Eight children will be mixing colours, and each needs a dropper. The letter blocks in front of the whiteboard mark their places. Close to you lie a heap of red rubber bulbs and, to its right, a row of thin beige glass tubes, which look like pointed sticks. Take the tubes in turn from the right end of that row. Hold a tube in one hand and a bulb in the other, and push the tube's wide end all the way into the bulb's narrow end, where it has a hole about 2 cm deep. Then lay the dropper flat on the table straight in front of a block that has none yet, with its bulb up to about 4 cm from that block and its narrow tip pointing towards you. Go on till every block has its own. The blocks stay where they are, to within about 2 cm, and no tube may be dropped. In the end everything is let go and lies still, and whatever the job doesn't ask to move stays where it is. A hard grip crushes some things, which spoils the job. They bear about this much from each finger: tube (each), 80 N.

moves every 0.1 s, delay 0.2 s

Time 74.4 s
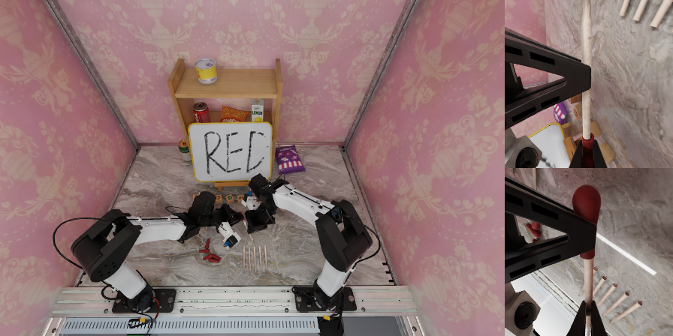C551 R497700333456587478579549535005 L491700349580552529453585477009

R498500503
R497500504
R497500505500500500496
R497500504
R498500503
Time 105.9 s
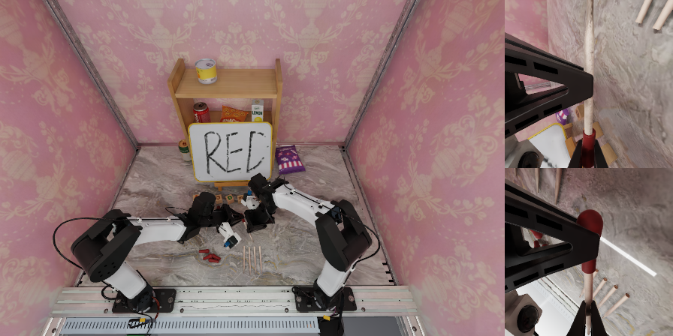C551 R496700334455587479579550536005 L491700349581551529454586478011

R503501496 L498501502
R503501496 L498501502
R503501496 L498501502
R502501496 L498501502
R502500497 L498501502
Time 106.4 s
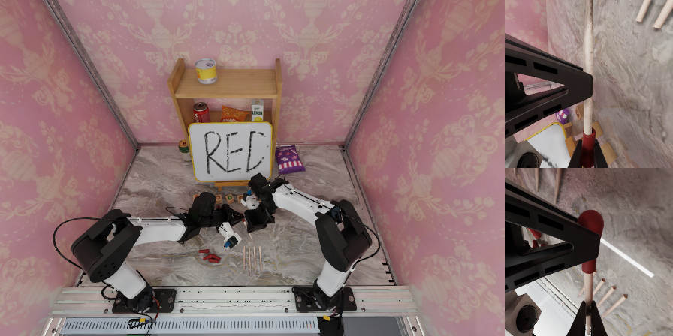C551 R496700334456587479579549538005 L491700349581551530454586478011

R501500497 L498501502
R501500497 L498501501
R501500497
R501500497
R501500497
R501500497
R501500498
R501500498
R501500498
R501500498
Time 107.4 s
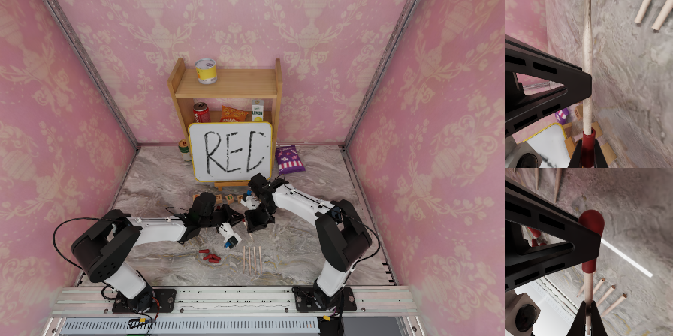C551 R496700334456587479578549539005 L491700349581551529454586478011

R501501498
R500500498
R501500498
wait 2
R498501502499501500496
R496501505500502500496
R495501507
R494501510501503501496
R493501513502503501496
R491500515503504501496 L501498501
R491500515503503501496 L501497501
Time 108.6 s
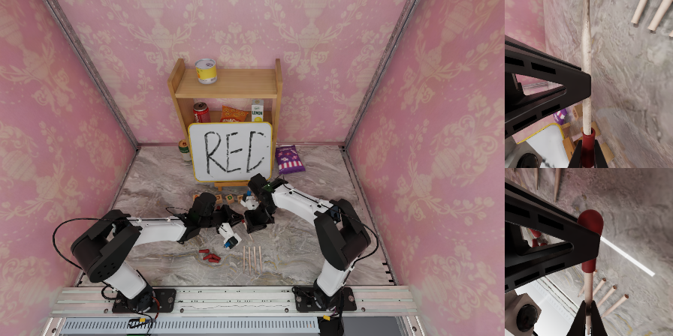C551 R496701333456587478579550537005 L491701348580552529453585477011

R492500514504503501496 L502497501
R493500514504502501496 L502497500
R493500513504502501496 L502497499
R494500514504502501496 L502497499
R494500513504502501496 L503497499
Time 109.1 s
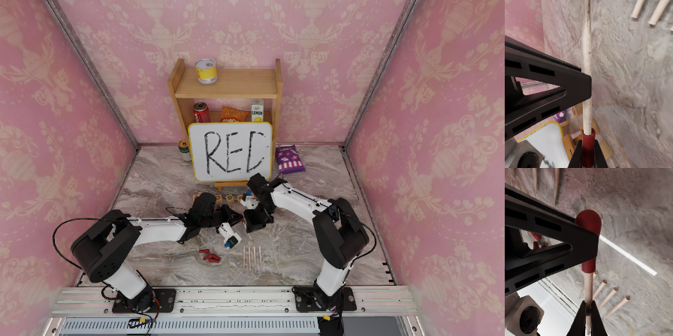C551 R495701334456587478579550535005 L490701349579553531453585476011

R495499512504502501496 L503497498
R496500509504501501496 L503497498
R497500509504501501496 L503498498
R497500508504500501496 L503498498
R498500507503500501496 L503498497
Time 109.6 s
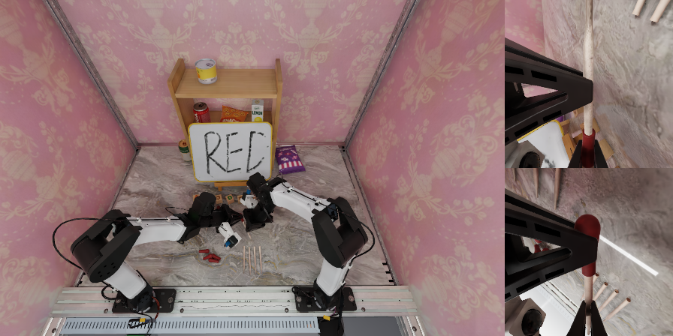C551 R495701335455587478580550534005 L490701350579553531453585476011

R498500505 L503498497
R499500504 L503499497
R499500503 L503499497
R499500502 L503499497
L502499497
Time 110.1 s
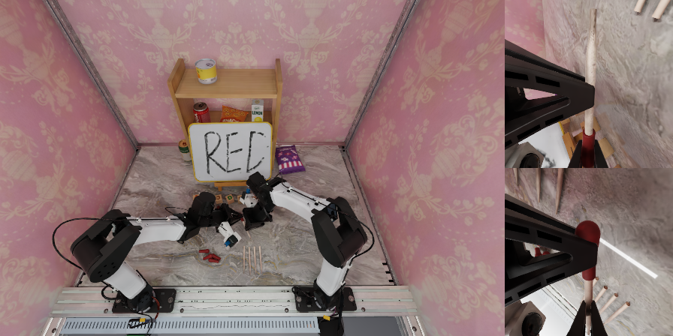C551 R494701336455587480579550535005 L490701350579552532453585477011

L502499497
L502499497
L502499497
L502499497500502499514
L502499498500502499512
L502499498500502499510
R503501494 L498501504
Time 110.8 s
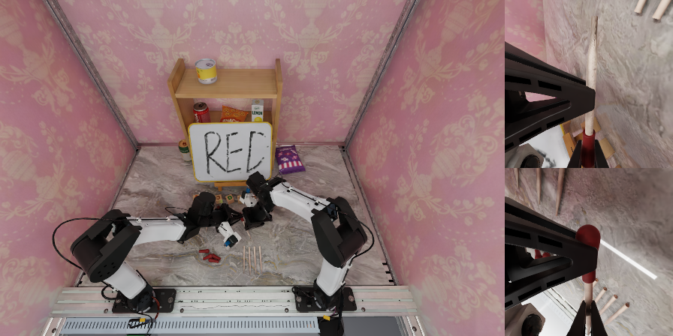C551 R493701339453587483579550537005 L491700348582551527454586478023

R505502491496499497496 L495502509501495502500
R506502490496499497496 L494503509501495502500
R505502491497500498496 L487499506501495502500
R504501493497500498496 L481494501501496502500
R502501495 L474491496497492504500
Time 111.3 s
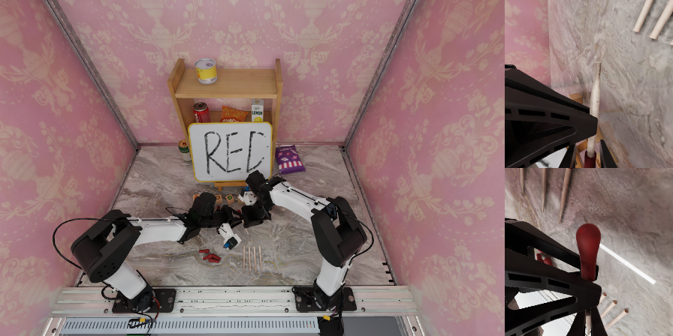C551 R493701339454587483579549536005 L492700347582551527454586478023

R502501496 L471487493493489507500
R501500498 L472492491488484510500
R500500499 L470501490483481513500
L471509488480478514500
L472509487480477515500
